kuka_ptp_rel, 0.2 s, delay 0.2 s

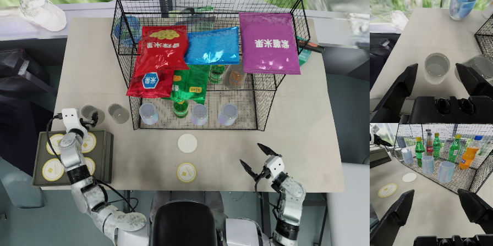R joints 22 -38 -40 -27 35 26 60, 215 -230 117, 73 59 -34, 62 -78 -1, 82. L joints -39 58 7 36 -32 40 -25, 390 374 91, 83 4 -55, 6 -100 2, 72. Camera 136 -3 843, 26 0 -96, -3 -100 -1

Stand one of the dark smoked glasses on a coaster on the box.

R: GRIP(82.0)
L: PTP_REL {A1 -4.01, A2 -1.44, A3 -1.45, A4 6.84, A5 2.27, A6 -3.74, A7 -1.13}
L: GRIP(46.5)
